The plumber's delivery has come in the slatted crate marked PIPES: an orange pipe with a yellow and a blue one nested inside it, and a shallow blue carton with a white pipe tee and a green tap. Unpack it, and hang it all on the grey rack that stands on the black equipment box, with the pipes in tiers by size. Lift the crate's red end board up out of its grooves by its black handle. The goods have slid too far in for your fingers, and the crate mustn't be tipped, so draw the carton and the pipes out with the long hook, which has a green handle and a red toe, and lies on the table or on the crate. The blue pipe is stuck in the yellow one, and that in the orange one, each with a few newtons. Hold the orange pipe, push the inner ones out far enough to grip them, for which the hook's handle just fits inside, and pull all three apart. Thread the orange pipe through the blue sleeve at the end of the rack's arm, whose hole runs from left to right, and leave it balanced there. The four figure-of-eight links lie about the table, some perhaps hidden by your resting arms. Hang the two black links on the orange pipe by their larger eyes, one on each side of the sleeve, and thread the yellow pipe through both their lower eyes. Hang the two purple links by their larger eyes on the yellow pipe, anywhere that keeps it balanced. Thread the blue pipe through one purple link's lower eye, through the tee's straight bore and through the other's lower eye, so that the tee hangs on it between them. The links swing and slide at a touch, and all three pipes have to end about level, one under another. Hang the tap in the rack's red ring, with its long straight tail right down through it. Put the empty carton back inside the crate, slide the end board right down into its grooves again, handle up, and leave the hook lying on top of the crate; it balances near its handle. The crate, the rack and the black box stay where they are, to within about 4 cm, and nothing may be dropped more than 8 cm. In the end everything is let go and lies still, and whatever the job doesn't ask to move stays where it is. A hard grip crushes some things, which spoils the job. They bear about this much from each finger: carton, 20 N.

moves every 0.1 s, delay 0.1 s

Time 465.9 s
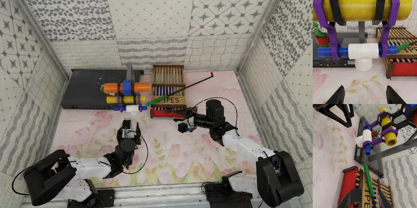C555 R517688361414533539495418557039 L467695360500519598600501499056

done
